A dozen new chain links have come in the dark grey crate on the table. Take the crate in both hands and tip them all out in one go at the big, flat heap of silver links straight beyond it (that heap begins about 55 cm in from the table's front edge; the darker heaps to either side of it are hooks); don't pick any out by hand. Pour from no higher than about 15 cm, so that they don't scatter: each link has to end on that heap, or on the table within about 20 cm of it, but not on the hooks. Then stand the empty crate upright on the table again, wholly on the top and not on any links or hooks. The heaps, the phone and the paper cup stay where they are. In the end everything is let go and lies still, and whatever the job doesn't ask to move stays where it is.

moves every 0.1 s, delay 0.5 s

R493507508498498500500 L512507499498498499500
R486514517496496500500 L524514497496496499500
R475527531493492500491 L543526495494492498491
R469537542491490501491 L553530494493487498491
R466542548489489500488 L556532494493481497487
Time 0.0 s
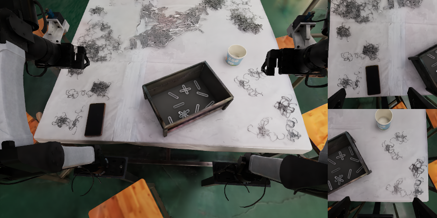C563 R585606338502588547600501494095 L423607349503588548600501494094

R466543550489489500493 L554533496493476497491
R466541549490488500489 L552538499491473497487
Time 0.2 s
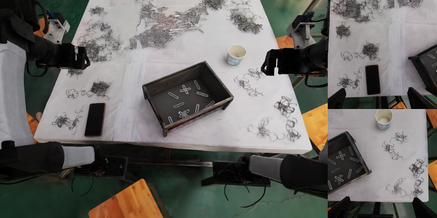C563 R583607339501589546600501496095 L426610349503589545600500493094

R466537549491487500492 L553543500489472497491
R465536548491484500486 L553545499487471497485
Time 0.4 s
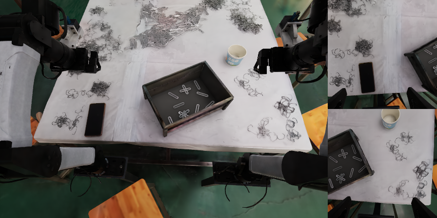C563 R579611343499591543600501501089 L434614347504591541600499492090

R464538546489481501490 L553545498487470497489
R469537537488481501492 L544540498488471497491
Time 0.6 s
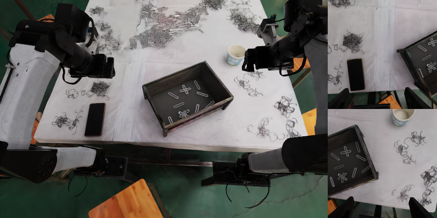C563 R573619350495594534600502508082 L445619345504593536600498495083

R473534525486482502500 L537534498489474497500
R480525510487485502500 L526522498492478496500
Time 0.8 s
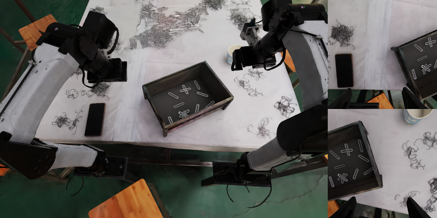C563 R567627358493596526599504515075 L455626344502595530600497504075

R484516502489487502500 L520513499493483496500
R489508494492490502500 L512504500496488496500
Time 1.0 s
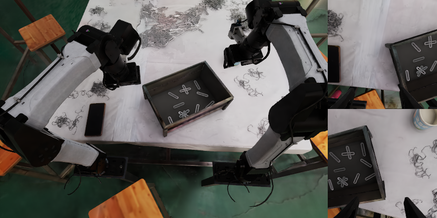C563 R562633366491597521598504522066 L465633343500597523599497514067

R492504491494493502500 L508499499498493497500
R493503490495495502500 L505497498499496499500
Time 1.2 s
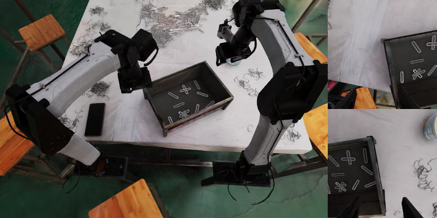C563 R557642376490599513595505531061 L474643342497599514596499528062

R493502492495497502500 L503497498
R493502493495497502500 L502497498
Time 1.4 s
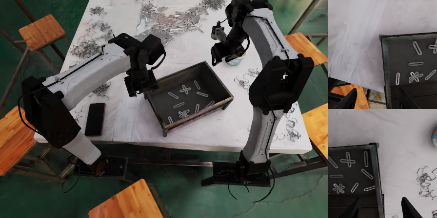C563 R555644378489599510593507535061 L476646342497599510594499535062

R494503493496497501500 L501497498
R495504494496498501500 L500498498
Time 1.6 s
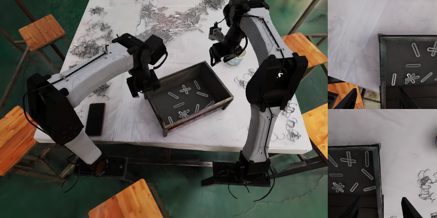C563 R554645379489599508592507538061 L478647343499600509591497540062

R496504495497498501500 L499500497
R498504497 L498501497
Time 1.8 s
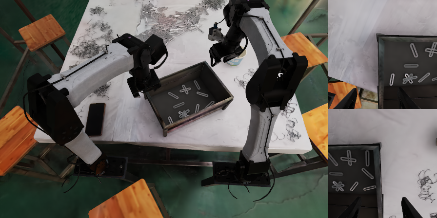C563 R554645379489599507592508539061 L478647343499600509591497542062

R500503499 L498501497
hold
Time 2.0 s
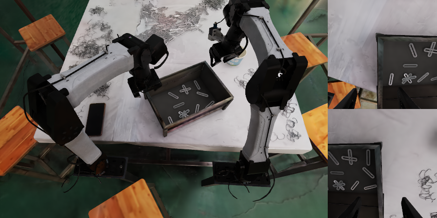C563 R554645378488599506591509540061 L479646343500599510590495543062

hold
hold
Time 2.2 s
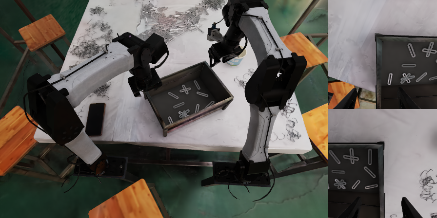C563 R553645377487599504591510541061 L479646343500600510590496543062

hold
hold
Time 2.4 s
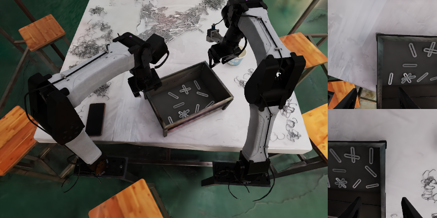C563 R553645377487599503590511542061 L479646343499600509590497543062

R502510499495500497500 L503510500495501497500
R503520497490500495500 L505520499490501495500
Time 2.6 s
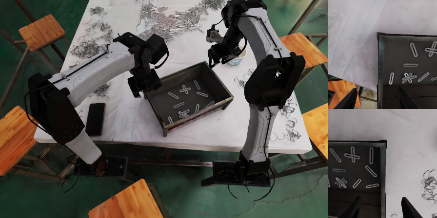C563 R552646377487599503590511542061 L479646343499600508590497543062

R502538496489499494491 L506539499488501495490
R500551494490499494491 L504554500489501495490
R499545494494499495489 L502553500493501496488
R499536501499500496494 L503543502498501496492
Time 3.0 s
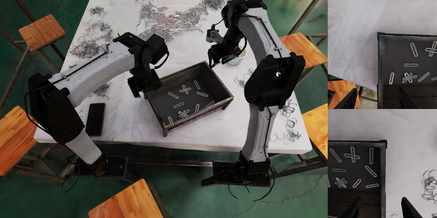C563 R552646377487599503590511542061 L479646342499600508590497543062

R501520508503501497460 L505524506502502496460
R502509508504501497460 L504512507503501496460
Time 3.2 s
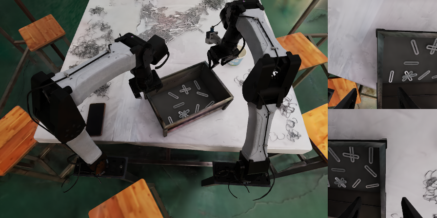C563 R552650377488599498590512541059 L480649342501600503590497543060

R503503507504501497470 L502507506502501498468
R502502504502502498490 L499506502500501499489
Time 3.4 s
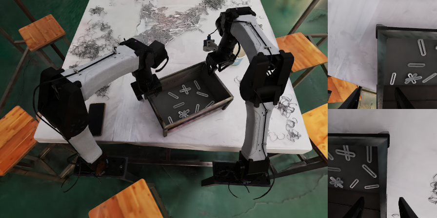C563 R552660373490599488590514541050 L479660340502600494590501544051

R502502503502502498491 L498506502500501500490
R502502503502502498491 L498506502500501500490
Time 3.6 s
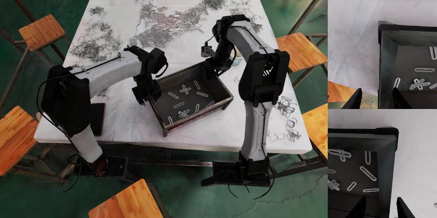C563 R551664373491599487590514542031 L480664341503600494590500543032

R502502503502502498491 L498506501
R502490503501502498491 L498494501
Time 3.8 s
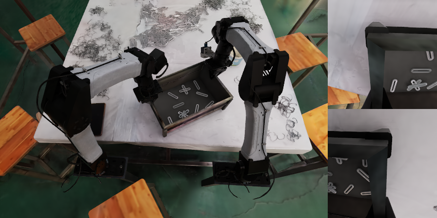C563 R552664374491599488589513543010 L481664341504600495590498544011

R502478503501502498491 L498482501
R502454513507503501491 L497458511505502502490
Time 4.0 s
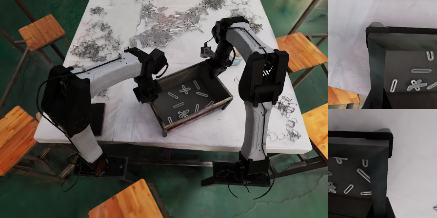C563 R552664374491599489589513543010 L481664341504600495590498544011

R502432521513503504491 L498435521511502505490
R503439516512503503491 L499441516510502504490
R502460506507503502491 L497461507506501503490
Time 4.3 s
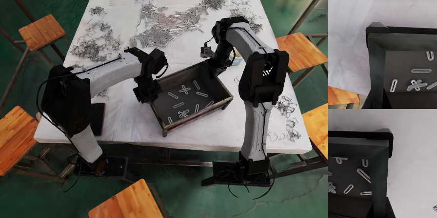C563 R552664374491599489589513543010 L481664341504600495590498544011

R502485495 L497483494
R502492494 L498489491
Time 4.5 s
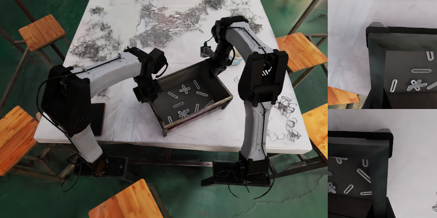C563 R551663375492599489589512543010 L481663342505600496590498544011

R501492496 L498489492
R501491497 L498489493
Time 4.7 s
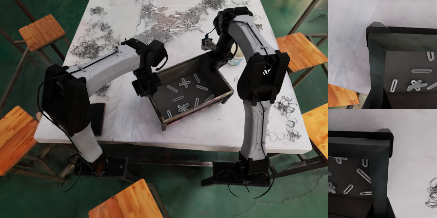C563 R552651381489599500590510543010 L480652349502600505590496542010

R501491498 L498490495
R502492500 L499491496
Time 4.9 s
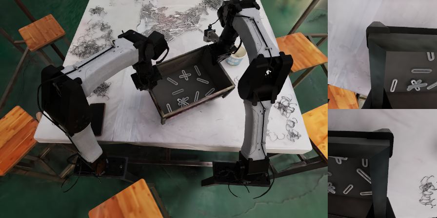C563 R552649381489599501590510543010 L480650350501600506591496542010

R501493501 L499494497
R501495502 L499496498
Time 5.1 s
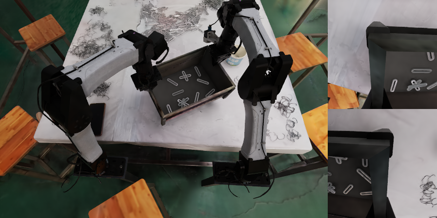C563 R552649381489599500590510543010 L480650349502600505591496542010

R500496502 L499497499
R500497502 L499497499
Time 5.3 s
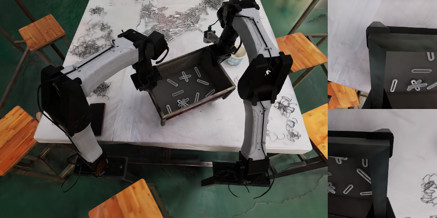C563 R552649380489599499590511543010 L480649348501600504591497542010

R500497502 L499497499
R500497502 L499497499
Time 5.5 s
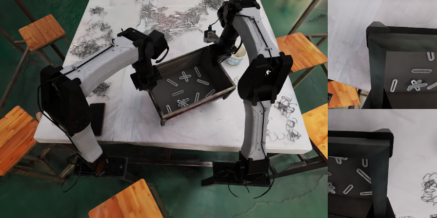C563 R552648379489599498590511543010 L480648348501600504591497542010

R500497502 L499498499
R500497502 L499498500
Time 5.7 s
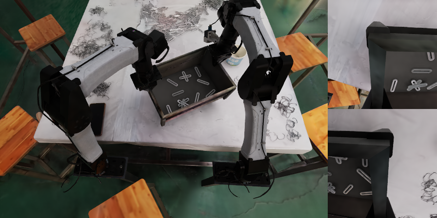C563 R552648379489599498590511543010 L480648348501600504591497542010

R500497501
R501498501
R501498501
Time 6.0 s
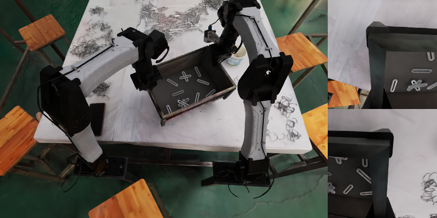C563 R552648379489599498590511543010 L480648347501600504591498542010

R501498501
R501498501
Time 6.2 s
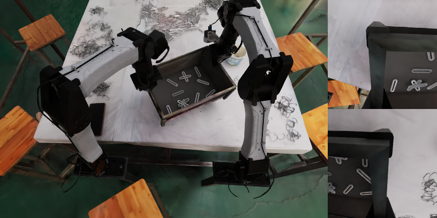C563 R551648379488599498590511543010 L480648347501600504590498543010

R501498501
R501498501
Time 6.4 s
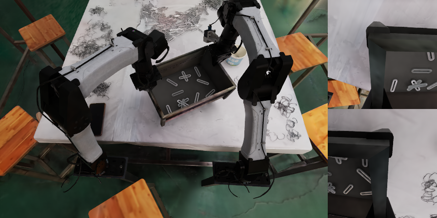C563 R551647379488599499590511543010 L480648347501600504590498543010

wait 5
R499491509505502502491 L498492511505502502490
R498481517510503504491 L496483522510503504490
R495468530518505508491 L490468541518505507490
R493460539523508510491 L485459556524508510490
R490459545526510511491 L480458568526510511490
R489462550528511510491 L478462576527511511490
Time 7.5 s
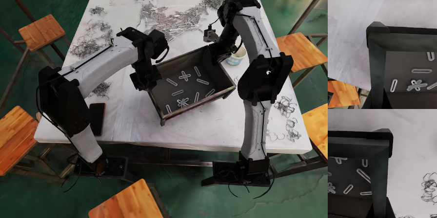C563 R551647379488599499590511543010 L480647348500600505590497543010

R488467553528512509491 L478468581526512510490
R486470556529513509491 L477471584527513510490
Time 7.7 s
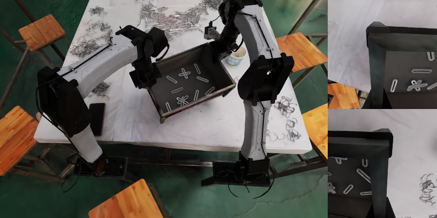C563 R551644382487599504590510543010 L479644350499599510591497542010

R484472558530513508491 L476474588528514509490
R484471559532514507491 L477474592530515508490
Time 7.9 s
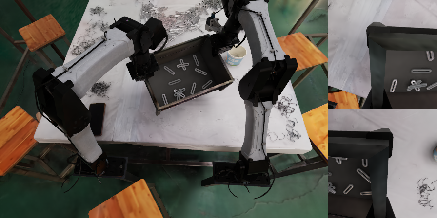C563 R548634387481596519591510540010 L475635359494596526593496537010

R484468562535515505491 L479474598532515507490
R486465565537515504491 L481474603534516505490
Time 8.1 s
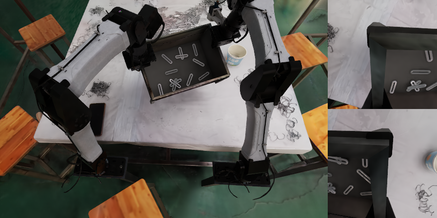C563 R547629392478592532593510535010 L472629369492592538595496530010

R487465568539516502491 L484476606536516503490
R488464569541516500491 L486478608537516502490
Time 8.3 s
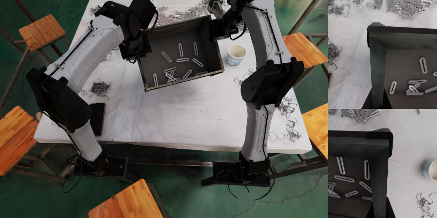C563 R544626396477589540594510532010 L469626376491589545597497526010

R489466571543516498491 L488481609539516500490
R490466573544515497491 L490481610541516499490
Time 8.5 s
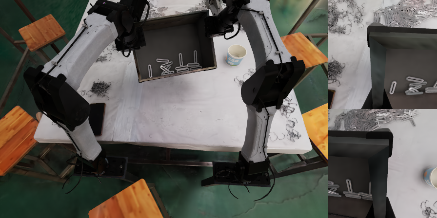C563 R540625401476584550596511527010 L464623387491583555598498519010

R489470579547513496491 L490484610543514497490
R487475582548511496491 L489485609544512497490
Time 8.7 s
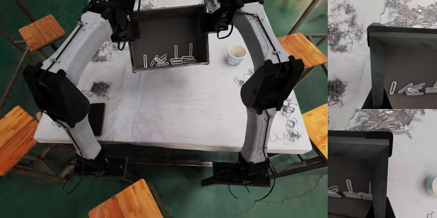C563 R536623410478575563597511520010 L458620401493574567599500510010

R490478585550509495491 L491486606546509497490
R494473586552507494491 L493482601548508496490
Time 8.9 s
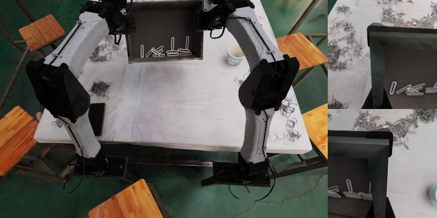C563 R534622416484566573599510513010 L456619414498565576600500503010

R497457573555504493491 L496468580551505495490
R499440555557503492491 L499453559554504494490
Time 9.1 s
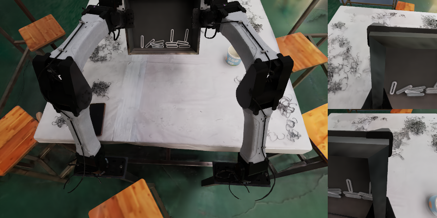C563 R533622425490556582600506507010 L455621428505554584600498496010

R500428531558502491491 L500443534555503493490
R501420517561502490491 L498436520558503492490
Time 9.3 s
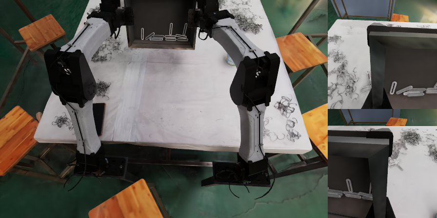C563 R531627433494548587600506504010 L454624439508546588600499492010

R500422500562502490491 L496438503558502492490
R498429486561501491491 L495444490558502493490
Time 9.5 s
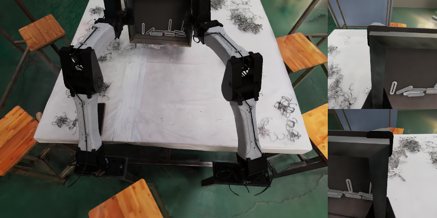C563 R529636448497533594600505501010 L452632457511531594599501488010

R497435470560502491491 L494450474557502493490
R497436458560502491491 L492451462557502494490
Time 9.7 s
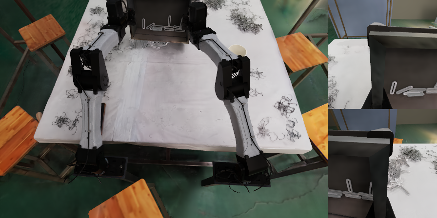C563 R529638454498523597600504501010 L452634462511521597599501488010

R496437449557502492491 L490451453554502494490
R496436444553502492491 L490450448550501495490
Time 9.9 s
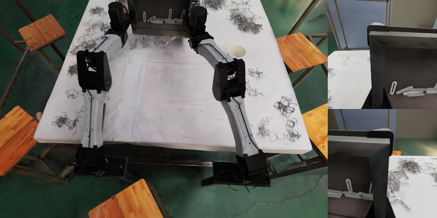C563 R530636458499506600600502501010 L453632466512504599599501488010

R496437449544502493491 L490451454541501495490
R497442456536502494491 L491456461533502496490
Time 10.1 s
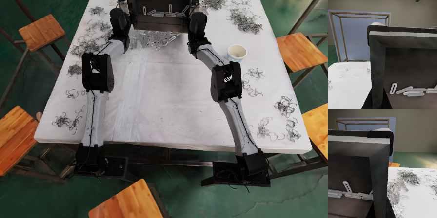C563 R530634459499488599600500501010 L453630467512486598599501488010

R497454473523502495491 L491468479520501498490
R497466489510502496491 L492480495507501499490
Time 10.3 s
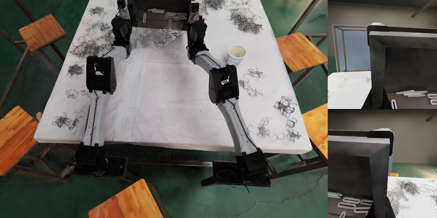C563 R531634458499472596600498500010 L453630466512470595599502488010

R497472504496501498491 L494486510493501500490
R497475515486501499491 L494490520482501501490
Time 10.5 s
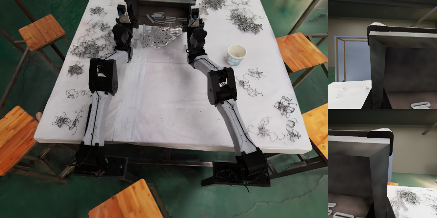C563 R531631455499459591600497500010 L453627462512457589599502488010

R497467513479501499491 L494482518476502502490
R497454507478501499491 L494470512475502502490
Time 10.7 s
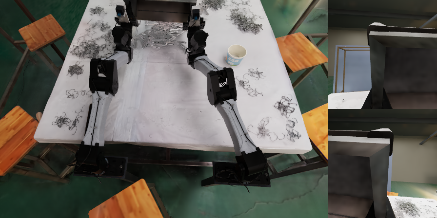C563 R531625451499449586600496499010 L453621458511447584599503488010

R496448495478501499491 L494464500475502501490
R496450488478501499491 L493467493475502501490
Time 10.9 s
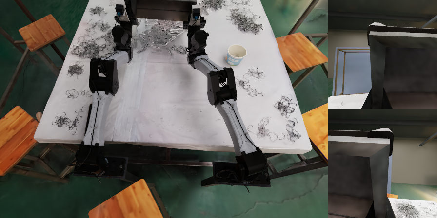C563 R531625452499451587600496499010 L454621460512449585599503488010

R495459468476501499491 L493476473473502501490
R495469452474501499491 L493486457471502501490
